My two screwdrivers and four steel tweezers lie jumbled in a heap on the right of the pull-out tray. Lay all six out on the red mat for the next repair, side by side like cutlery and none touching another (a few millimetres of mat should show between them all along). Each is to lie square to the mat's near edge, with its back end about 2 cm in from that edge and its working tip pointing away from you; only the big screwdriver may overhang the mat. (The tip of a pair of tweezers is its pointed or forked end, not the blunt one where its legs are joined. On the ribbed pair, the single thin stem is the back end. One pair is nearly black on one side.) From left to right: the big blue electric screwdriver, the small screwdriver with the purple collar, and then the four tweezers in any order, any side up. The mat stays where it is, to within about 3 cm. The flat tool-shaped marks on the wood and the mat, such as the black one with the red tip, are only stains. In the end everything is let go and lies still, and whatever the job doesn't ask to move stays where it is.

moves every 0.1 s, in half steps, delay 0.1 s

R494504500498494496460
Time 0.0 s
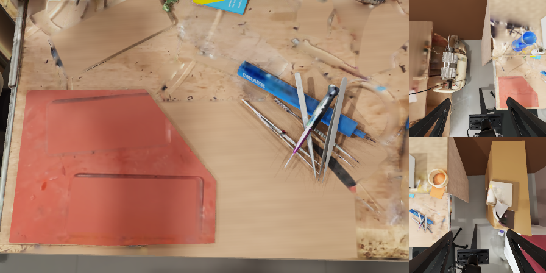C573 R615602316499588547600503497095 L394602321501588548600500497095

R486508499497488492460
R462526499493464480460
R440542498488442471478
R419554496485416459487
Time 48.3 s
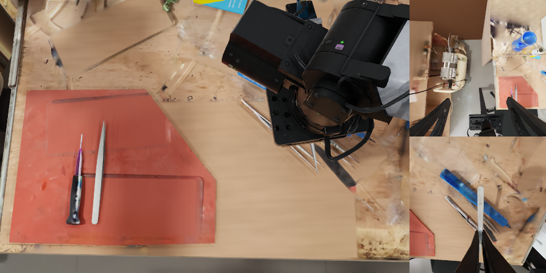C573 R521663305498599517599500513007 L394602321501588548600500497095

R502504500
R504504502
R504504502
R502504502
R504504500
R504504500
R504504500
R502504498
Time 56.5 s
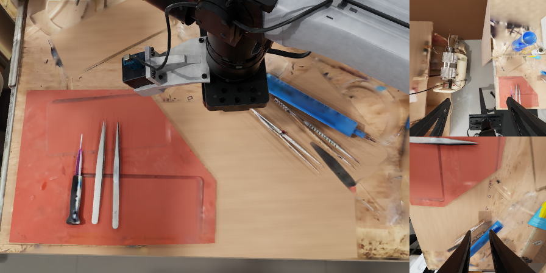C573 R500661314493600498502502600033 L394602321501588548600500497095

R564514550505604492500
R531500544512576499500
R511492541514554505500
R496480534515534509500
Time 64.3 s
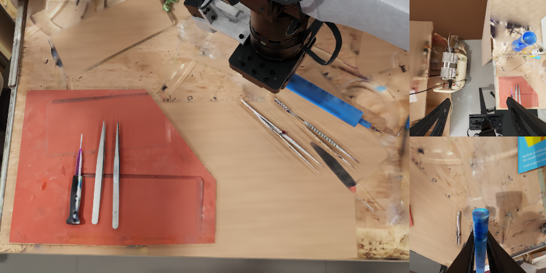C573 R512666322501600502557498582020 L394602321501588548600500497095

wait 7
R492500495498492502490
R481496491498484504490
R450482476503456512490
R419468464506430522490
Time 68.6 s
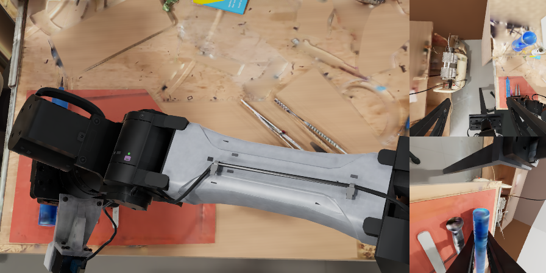C573 R440672288437578502422437503020 L394602321501588548600500497095

R504508498
R504508498
R504508498
R504508498
R504508498
R504506500500500496514
R504504498500500496510
R504504498500500496507
R510508499498502494500
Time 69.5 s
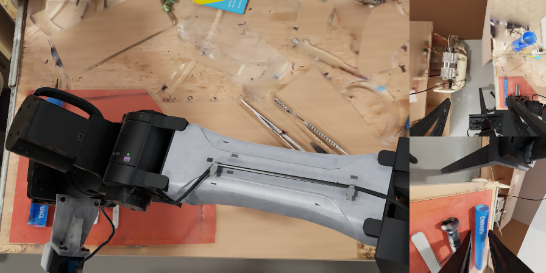C573 R439672288436577502423436502030 L394602321501588548600500497095

R510504499
R510500499
R510486499500502496500
R510470499500502498500
R510430499500502504500
R510390499503502510500
R510360499503502514500
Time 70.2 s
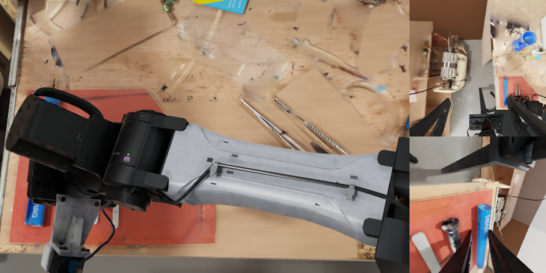C573 R439672288436577502423436502030 L394602321501588548600500497095

R506332502505502520500
R509344507501506520500
R515372513495512514500
R541410519478530500500
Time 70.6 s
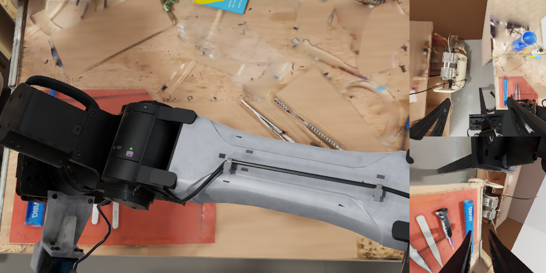C573 R439659287433574503426433501030 L394602321501588548600500497095

R566438527463546487500
R599450537444570474500
R624446545434590469500
R643440558431608465493
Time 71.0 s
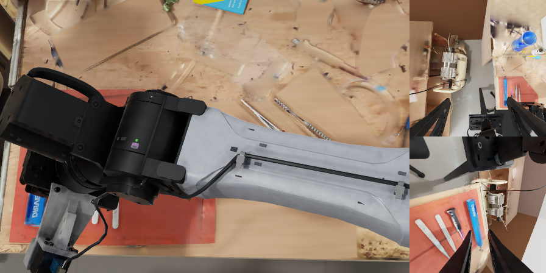C573 R446657287440580501423441526030 L394602321501588548600500497095

R653438561433620463493
R654444557437628462493
R658452551443632460500
R662464547449636462500
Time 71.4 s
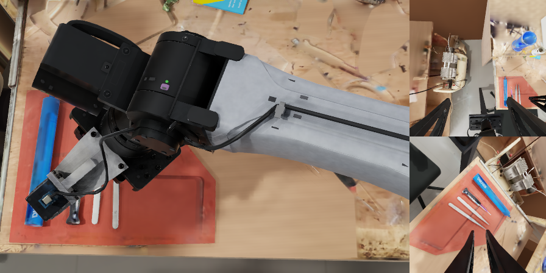C573 R464655294457590501443472577021 L394602321501588548600500497095

R664474546457638463500
R664490548466640466500
R656498551474642470500
R642506552484636473500
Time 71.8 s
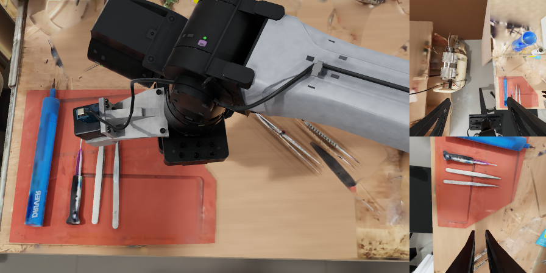C573 R486659299480598500498500600020 L394602321501588548600500497095

R630508551492630474500
R606508547499610480500
R585504540505592486500
R555488536510564493500
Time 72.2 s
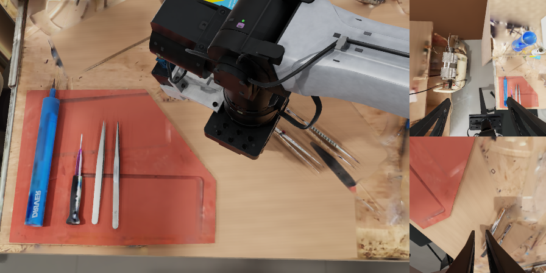C573 R505669303497600497552504585020 L394602321501588548600500497095

R534472532512544499500
R518456529514528503500
R516452525512518503500
R518450523512514503500
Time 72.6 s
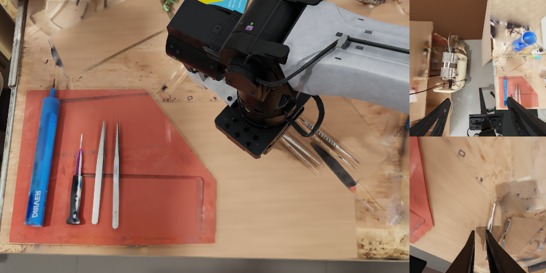C573 R508673304500600498567501574020 L394602321501588548600500497095

R518450523512510503500
R518450523510510501500
R518450523510508501500
R515456519510508501500
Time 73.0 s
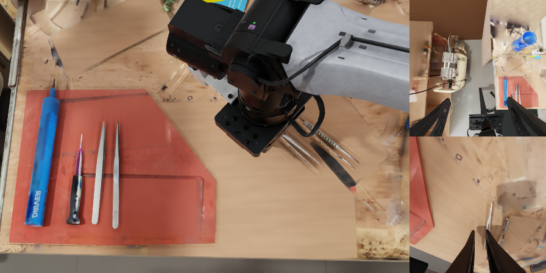C573 R508672305500600499569501572020 L394602321501588548600500497095

R511466513506504502500
R506482506
R504500498
R502506498
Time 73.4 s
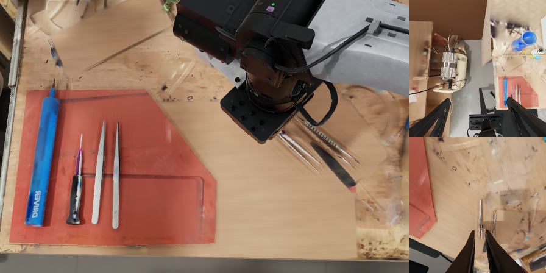C573 R510666308498600503571499570020 L394602321501588548600500497095

R498506500
R498506500
R496506500
R496506500
R496506500
R498506500
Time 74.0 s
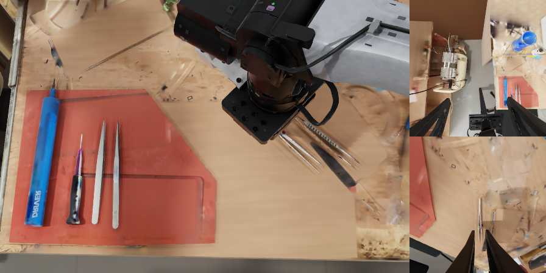C573 R510666308499600503571499570020 L394602321501588548600500497095

R500508500
R500510498
R500510498
R500516502
R500524506
R498534506
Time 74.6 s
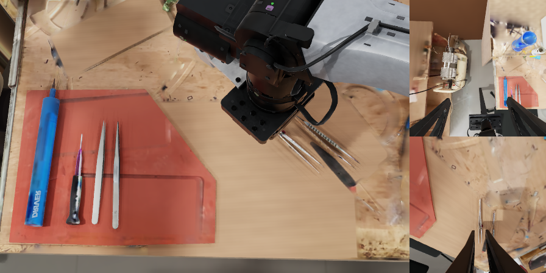C573 R510666308499600503571499570020 L394602321501588548600500497095

R498540506
R498542504
R500544500
R502540498
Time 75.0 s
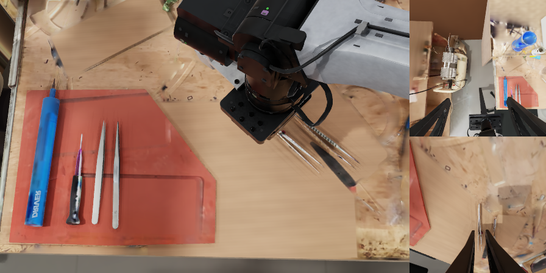C573 R510671309499600503572499570020 L394602321501588548600500497095

R502536498
R502526498
R502520498
R504516496
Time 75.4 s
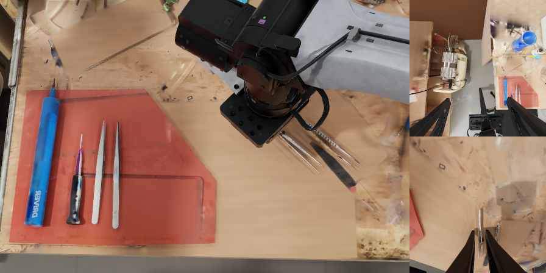C573 R509674309499600503572499570020 L394602321501588548600500497095

R506516496
R508514495
R508514495
R508512495
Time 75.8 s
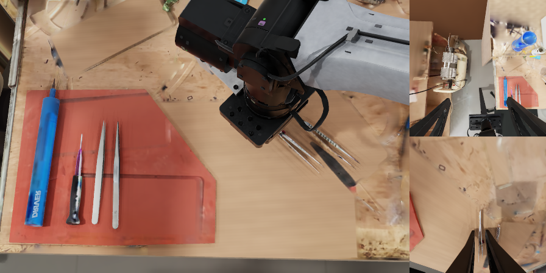C573 R509675309498600503572499570020 L394602321501588548600500497095

R504508498
R502504498
R502504498
R502504498
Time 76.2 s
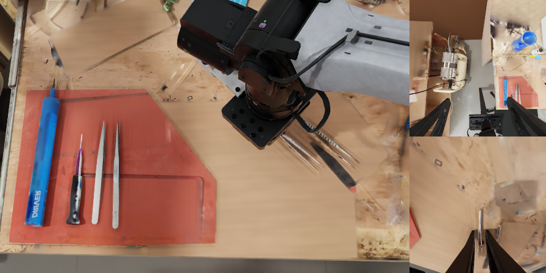C573 R510675309499600503571499570020 L394602321501588548600500497095

R502504498
R502504498
R502504498
R502504498
R502504500
R502504498
R502504498
R502504498500500500495
R502504498500500500495
R502504500500500498492
R504504502502500498493
R506504502502502496494
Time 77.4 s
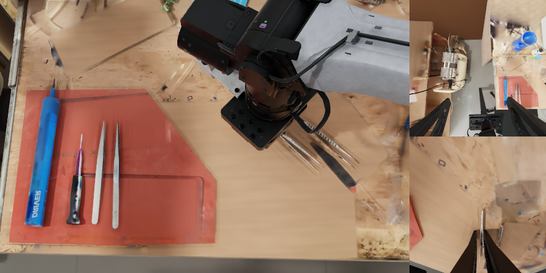C573 R509675308497600502571501570012 L394602321501588548600500497095

R506504504504502496495
R506504504502502496495
R506504502502502496495
R506504502
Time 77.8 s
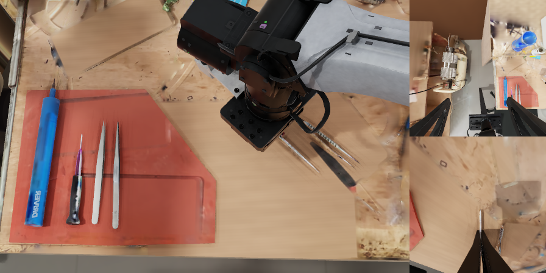C573 R509675308497600502571501570003 L394602321501588548600500497095

R508504503
R508504503
R508496501502500496506
R506490502
R506468502
R504448504
R502438502
R492432503
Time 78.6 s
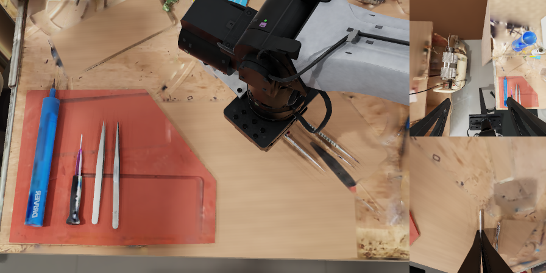C573 R511674308501600502571498570003 L394602321501588548600500497095

R490444501
R490452501500500506500
R488458501501500508500
R484460501503500510500
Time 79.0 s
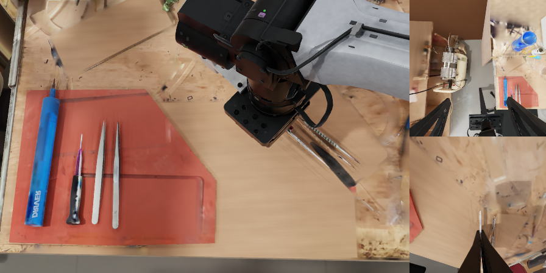C573 R512671309503600502571496570003 L394602321501588548600500497095

R482462503503500510500
R482462503501500510500
R484462501501500510500
R488472499501500508500
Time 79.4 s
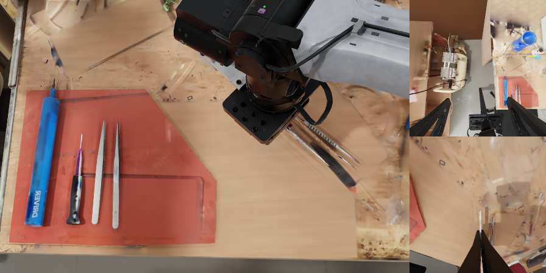C573 R511669309502600503571496570003 L394602321501588548600500497095

R496482496
R496484496
R496484496
R494486498
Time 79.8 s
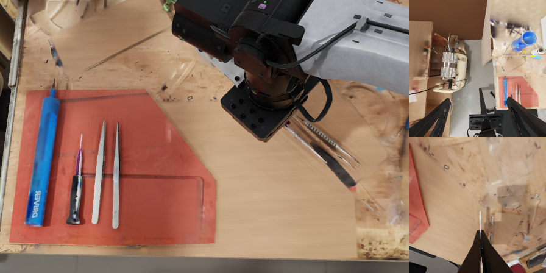C573 R511668309501600503571497570003 L394602321501588548600500497095

R496492500
hold
hold
hold
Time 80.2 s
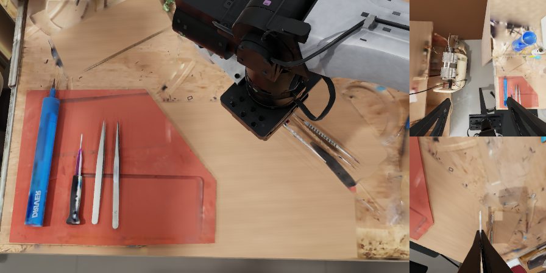C573 R510666309499600503571498570003 L394602321501588548600500497095

R494502498500492500500
R488502495500484502500
R471502486502454504500
R456504477502428504500
R435506465506398506500
R421510456506380506500
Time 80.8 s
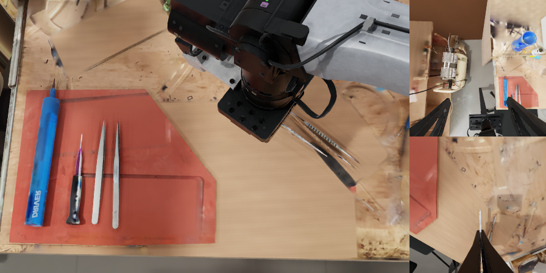C573 R507664308497600504557499582003 L394602321501588548600500497095

R420522454508368503500
R423534455510364501500
R427544455512362497500
R425546455514360497500
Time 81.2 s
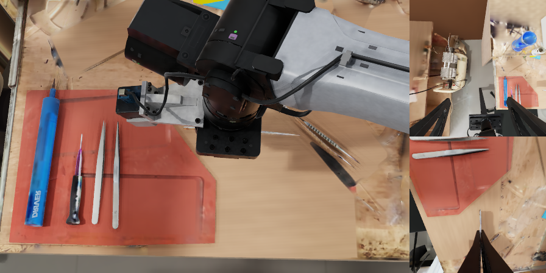C573 R494661301488599505500495600003 L394602321501588548600500497095

R422542453516360499500
R426540451516360499500
R432542449518362497500
R434544451520364497500
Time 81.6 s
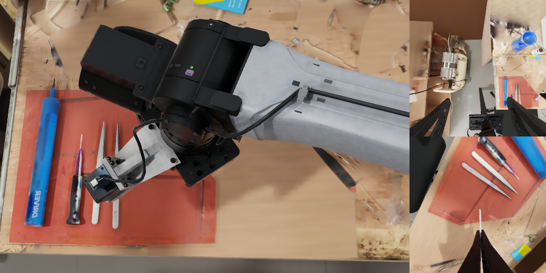C573 R481661296480598505440484578003 L394602321501588548600500497095

R444552452520374497500
R453558453520386497500
R467568462516408495500
R474576470512428495500
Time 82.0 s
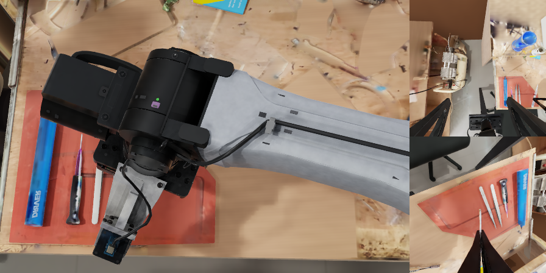C573 R471662290475597504408475531003 L394602321501588548600500497095

R481578481506452494500
R487580487501468492500
R493578488499480490500
R495572488497488492500
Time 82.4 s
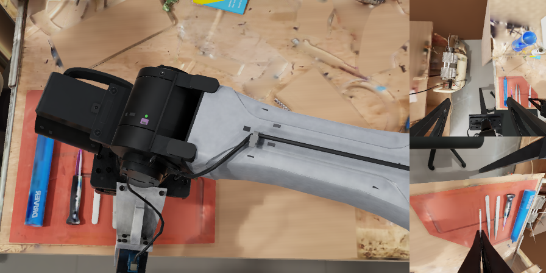C573 R469666288475597503404475509003 L394602321501588548600500497095

R495560488498492494500
R495554488498492494500
R501556488495494492500
R503556486495494490500
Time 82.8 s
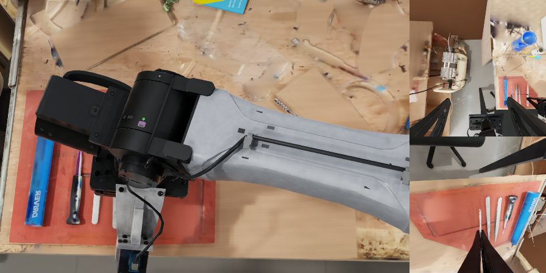C573 R468668289474597503404474507003 L394602321501588548600500497095

R503556486495494490500
R503556486495494490500
R503548488495494492500
R501528492498496496500
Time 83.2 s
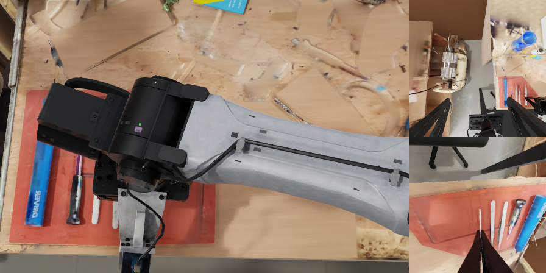C573 R469673288477597501403477506004 L394602321501588548600500497095

R500506496
hold
hold
hold
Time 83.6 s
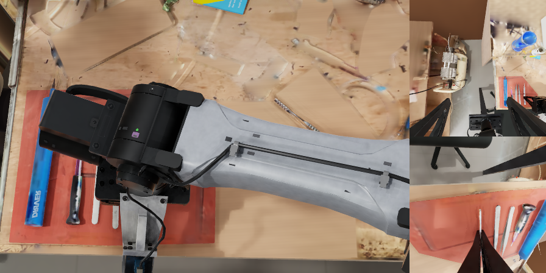C573 R469674287478598501403478505004 L394602321501588548600500497095

hold
hold
hold
hold
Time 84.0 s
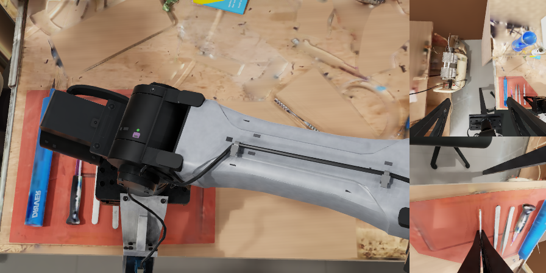C573 R469674287478598501403478505004 L394602321501588548600500497095

hold
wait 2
R500502498498500500517
R500500498498500500517
R504500498500500498512
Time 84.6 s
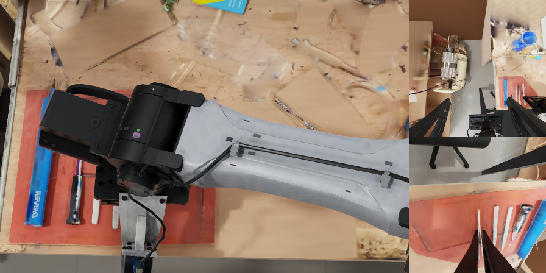C573 R468674287476597501403476505014 L394602321501588548600500497095

R512500497500500494500
R514498497500500494500
R512494497
R512482499500500496500
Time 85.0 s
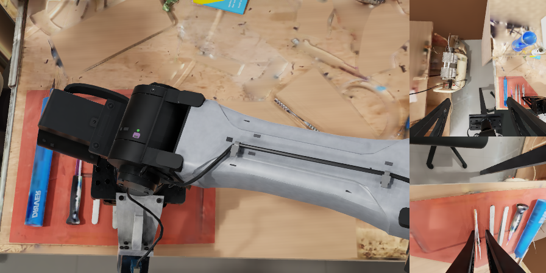C573 R467674287475597501403475504020 L394602321501588548600500497095

R512470499500502498500
R512436499502502504500
R512404499505502508500
R510380499505502514500
R502358504507502520500
R507378508505508518500
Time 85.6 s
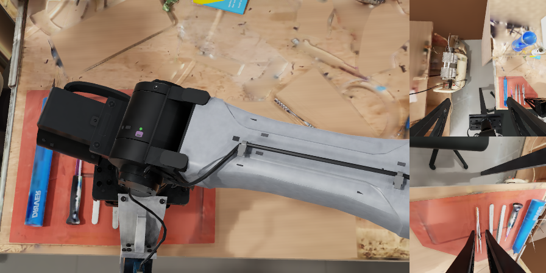C573 R468668286474597501403474504020 L394602321501588548600500497095

R513408511501514510500
R533440518492536501500
R552458526483558491500
R575458537477588484500
